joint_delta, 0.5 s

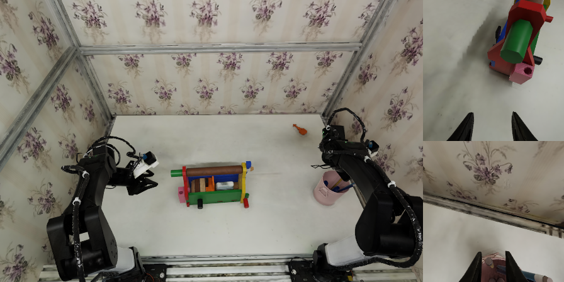R joints -8 86 64 -49 44 59, 296 -461 165, 15 -72 -68, -97 -25 5, 26. L joints 16 80 58 -58 45 76, 280 262 152, 31 -65 -69, -90 -43 0, 44. Camera -149 59 875, 64 -2 -77, -2 -100 0

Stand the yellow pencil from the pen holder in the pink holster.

R495505501507479485496 L500500501500500500501
